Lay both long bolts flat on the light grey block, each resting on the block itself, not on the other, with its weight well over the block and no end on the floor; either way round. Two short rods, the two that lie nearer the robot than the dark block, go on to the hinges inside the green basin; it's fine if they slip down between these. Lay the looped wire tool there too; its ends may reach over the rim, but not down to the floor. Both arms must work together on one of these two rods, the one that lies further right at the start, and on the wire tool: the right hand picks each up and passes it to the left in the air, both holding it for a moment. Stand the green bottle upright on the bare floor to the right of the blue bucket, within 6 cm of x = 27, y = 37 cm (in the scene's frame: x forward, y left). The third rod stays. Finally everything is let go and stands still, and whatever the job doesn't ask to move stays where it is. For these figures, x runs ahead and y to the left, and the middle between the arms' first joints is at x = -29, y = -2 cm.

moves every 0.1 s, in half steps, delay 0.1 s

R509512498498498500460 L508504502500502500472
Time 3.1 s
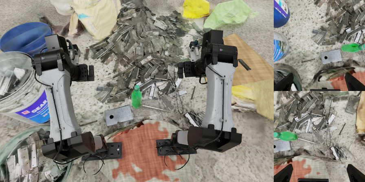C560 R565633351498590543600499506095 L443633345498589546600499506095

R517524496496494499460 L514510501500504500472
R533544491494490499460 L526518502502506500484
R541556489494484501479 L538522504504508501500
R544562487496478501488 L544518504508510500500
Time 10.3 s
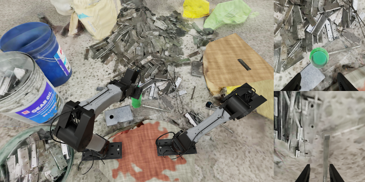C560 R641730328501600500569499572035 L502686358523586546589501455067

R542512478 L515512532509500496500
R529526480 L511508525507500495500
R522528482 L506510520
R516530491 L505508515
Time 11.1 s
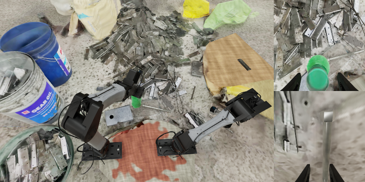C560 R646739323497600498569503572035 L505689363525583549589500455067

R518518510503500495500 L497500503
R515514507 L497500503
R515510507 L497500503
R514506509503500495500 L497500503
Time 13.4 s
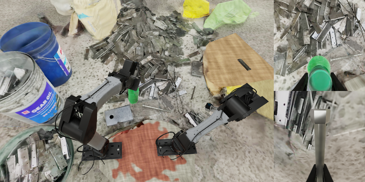C560 R631724326497600498561504579012 L498677367520584550592501462042

R427462525506486493490 L446456521504488499490
R432466530506488491490 L446458523504488499490
R435470533508488490490 L445462525506488499490
R437472535508490490490 L447464527507488497490
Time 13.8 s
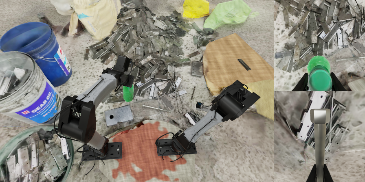C560 R616722327495600496552506585012 L489675371516585551595501469042

R437474535508490490490 L447468527505488497490
R435474535508492490490 L446470529504490499490
R433476534508492490490 L448472532504490499490
R433476532510492492490 L446480529502490498490
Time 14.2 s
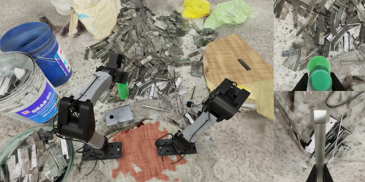C560 R603721330496600496545506589012 L480672375513584553597501475042

R431478532510494492490 L446486529502490500490
R431478532510494492490 L446486529502488500490
R429480535510494494490 L448484530502488500490
R427480535510494494490 L446482531502488498490
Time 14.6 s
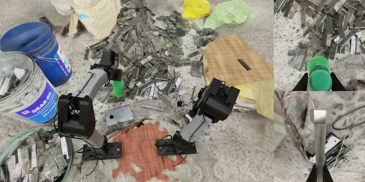C560 R590720332498600495537505593012 L472673379509584554598501482042

R427482535510494494490 L444482531502488498490
R425482533510496494490 L444482531502488498490
R424482530511496496490 L446482529502490498490
R424482530511496496490 L446484529502490500490
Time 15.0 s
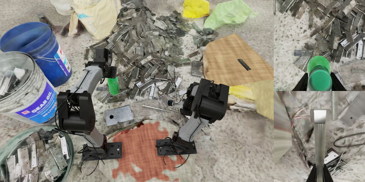C560 R576719335499600495529505596011 L463673383506584554599500489042

R422482528511496496490 L446484529502490500490
R420482529511496498490 L445484529502488500490
R419484523511498498490 L445484529502488498490
R420486521509498498490 L443484528502488498490
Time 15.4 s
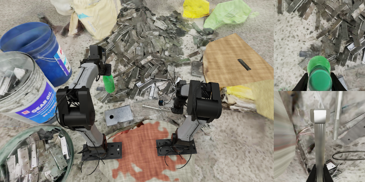C560 R563719337500600496521504598011 L455673387502584555600501495042

R417486516508498500490 L445484529502488500490
R417486514510498500490 L445484529500488500490
R415488512510498500490 L445484527500488500490
R413488512510496502490 L443486526500488500490
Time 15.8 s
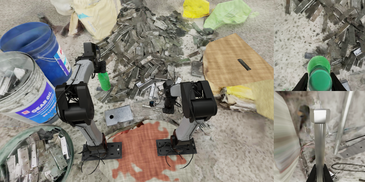C560 R549719337502600496514504599011 L446673392499583555600500501042

R411490513510496502490 L441486524500488500490
R410490517510498502490 L443488524500488500490
R408492519510498502490 L443488526500488500490
R406492516507498504490 L443488526500488500490
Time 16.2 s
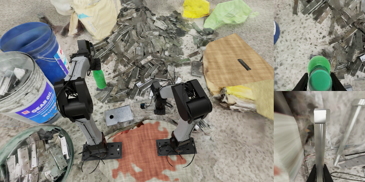C560 R536719335503600497506503600011 L437673396495584555600501508042

R407492514507496504490 L441488526500488500490
R407492514507496504490 L440488524500486500490
R406492510505496503490 L440488522500486500490
R407492506505496503490 L442488522500486500490
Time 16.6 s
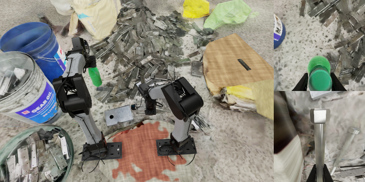C560 R522719336503600498499502600011 L429673401492583555599501514042

R405492504503494503490 L440488522500486500490
R405492502503494503490 L440490522500484500490
R405492502503494503490 L438492521500484500490
R406492500503494503490 L438494519498484500490
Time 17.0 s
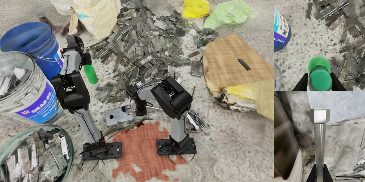C560 R507720335503600499492501600011 L421673405489583555598501519042

R408492500503494503490 L440500520498482500490
R406494500502492502490 L441504518498482498490
R408498500502492502490 L446512515498482498490
R408502498502492502490 L446518513498482500490
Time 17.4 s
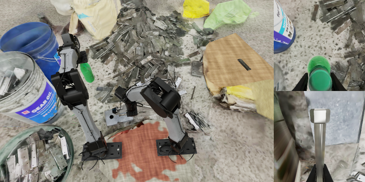C560 R493721334503600500485501599011 L413674409487583554597500525042

R415508496502492502490 L450524512498482500490
R423512495502492502490 L455526510500482500490
R445506498502494502490 L463514508502484500490
R453508500 L467508509503484503490
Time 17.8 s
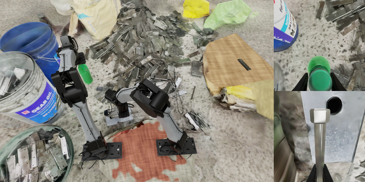C560 R482725333503600500479501598011 L408681410485585551595499530042

R459508501501496504490 L469504512505486503490
R456510503503496505490 L469506512505486503490
R459508501503496505490 L471508510505488503490
R461502502503496505490 L472504508503488503490
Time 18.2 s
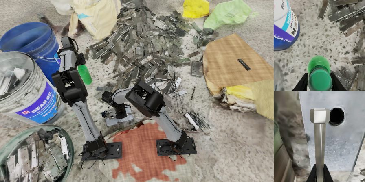C560 R479728333505600499477502597011 L407683411482584551594500533042

R466500505505496507490 L476504505504490501490
R472502506505498507490 L479506503502490500490
R476506507505498507490 L479506502504490501490
R476510507505496507490 L481508502503490503490
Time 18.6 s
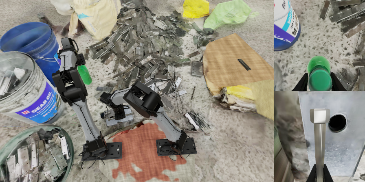C560 R478730332505600499476502597011 L406684412482584551594500535042

R476508507505496507490 L482510500502490502490
R476502507505496507490 L484506499502490502490
R476496507505496507490 L484502499502492500490
R476494507505496507490 L486502499500492500490
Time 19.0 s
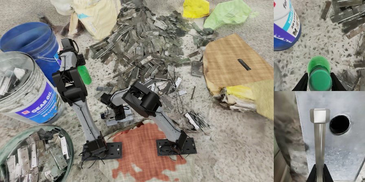C560 R478732332505600499476503597011 L405685412480584551593500536042

R476492507505498507490 L486502499500494500490
R476492507505498507490 L486500499500494500490
R476492507505498507490 L486500499500494500490
R476492507505498507490 L486498499502494500490
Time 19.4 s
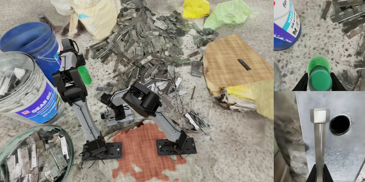C560 R478732332505600499475503597011 L405686412480584551593500536042

R476492507505498507490 L486498499502494502490
R476492507505498507490 L486498499502494502490
R478492507505498507490 L486498497500494500490
R482494506503498505490 L486500497500494500490
R491496504 L488500497500494500490
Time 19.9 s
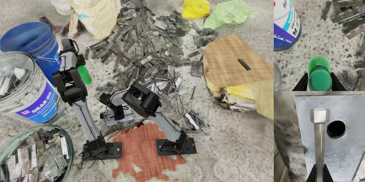C560 R475732333503600500475501597011 L405686412480583551593500536042

R496496501 L488500497500494500490
L488500497500494500490
L486500497500494500490
L486500497500494500490
L488500497
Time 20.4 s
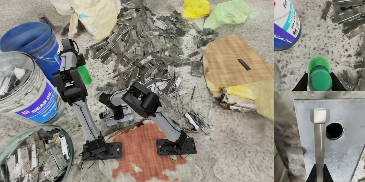C560 R475732333502600500475500597011 L405686412480583551593500537042

L488498497
L488498497
L488500497
L488498497
L488498497
L488500497
L488498497
L488500497
R496508501 L488506497
R492516500 L488512497
R489520502 L488514497
R492524500 L488518497
R496522501 L488516497
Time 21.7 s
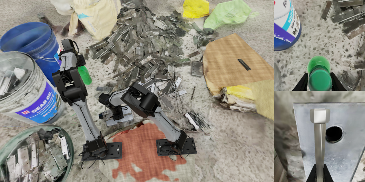C560 R474733333502600500474500596011 L405687412480584551593499537042

R496518501 L488514497
R493514503 L488510497500494502526
R493512503 L488506497500494502526
R495510503502502502516 L488504497500496502520
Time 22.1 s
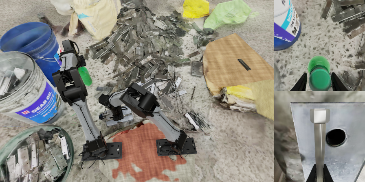C560 R473735333503600500473501596011 L405688412480583551593500537065

R498508502502502502516 L490504498
R498506502500502502514 L491504496
R500506500 L491504496
R502496498 L494494489
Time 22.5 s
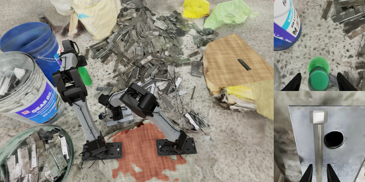C560 R473735333502600501473500596026 L405688412480583551593500537066

R502486498 L498482481
R508468500 L504462464
R512450503500504500500 L508436453500500500500
R521436507500508500515 L511414441502506500500
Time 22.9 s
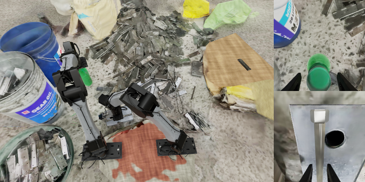C560 R473734333502600500473501596026 L406690409481586548593500537066

R528430510502510502515 L510404435502514500500
R543440509500512500508 L510426426498522500500
R559454511498514498500 L513456421494528499500
R569468513497514495500 L519486414488534497471
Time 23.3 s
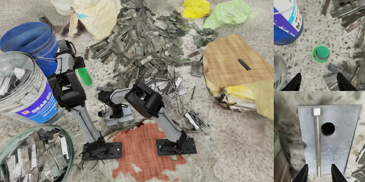C560 R476724335500600502476498597041 L406680399484585550595500531066

R571474514497514495500 L523502413486540497471
R571478514498514498500 L524508417486546497484
R570482516498514498500 L524510421488548497500
R570486516500512500500 L523516423488550499500
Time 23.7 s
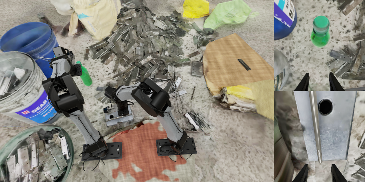C560 R486721337502600500483500599041 L408685387495590543599500513038

R567490519500512500500 L523520423490550500500
R567492519502512502500 L523524423490550500500
R563492522503512503500 L523524423490550500500
R563492522503512503500 L523522425489552502500
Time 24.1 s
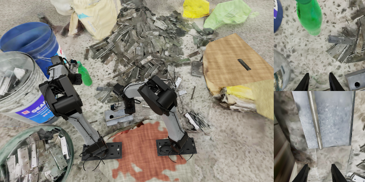C560 R496721340503600499490501600041 L410693375504593536600499491038

R560494524503510503500 L523522425491552502500
R562494524503510503500 L523524423491552504500
R565496522503510503500 L524526421491550504500
R565494522503510503500 L521526425491550504500
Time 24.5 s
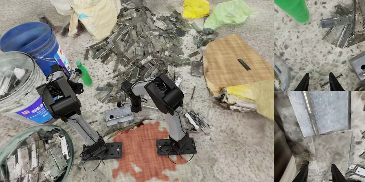C560 R506720343503600499497501600041 L413701363511596527595498469038

R563494522503510503500 L518526426491550504500
R563494522503510503500 L516526428492550507500
R563496520503510503500 L514528425492550508500
R564498518503510503500 L512528427492550510500
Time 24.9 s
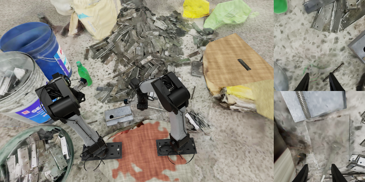C560 R516720347502600499503501600041 L416709352515597518585496448038

R562498516503510503500 L508528428491550512500
R560504515502510502500 L505532429493550515500
R558508517502510502500 L504534427493550515500
R556516516502508502500 L503536431495548515500
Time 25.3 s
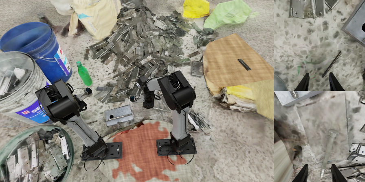C560 R525721350502600499510501600041 L418718340514599509571496430038

R553522512502508500500 L500536434495548515500
R548534506502508500500 L499540440495548515500
R542542503500510500500 L497538448497546516500
R533540499498508500500 L496526464497536514500
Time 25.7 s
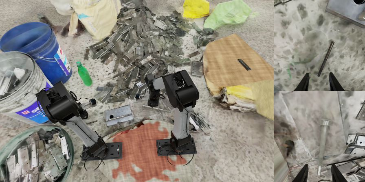C560 R532723353501600501515499599041 L420725330509600503554497416038

R528542496498506500500 L496526471497530512500
R522538495498506500500 L497526475496526509500
R520538492498506500500 L502530472495524505500
R518536492496506499500 L506530471493522503500
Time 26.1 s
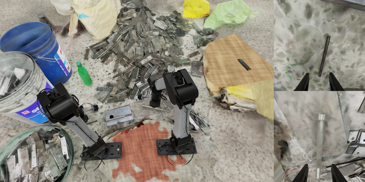C560 R535727354501600501517499598041 L419730328503600502542501409038

R518530492496506499500 L506524475493518503500
R514528491496506499500 L505520479494514501500
R513526488 L506518483494512501500
R511526488 L508518483494510499500
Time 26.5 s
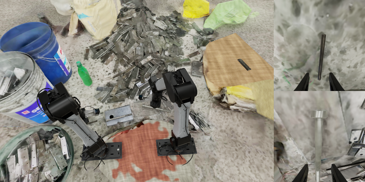C560 R536730354501600501519499598041 L418733326500600502535502406038

R509528488498506500500 L510520482492510498500
R511528486496506499500 L510518482492510498500
R512524484496506499500 L512512484492508498500
R512518484496506499500 L512506484493506496500
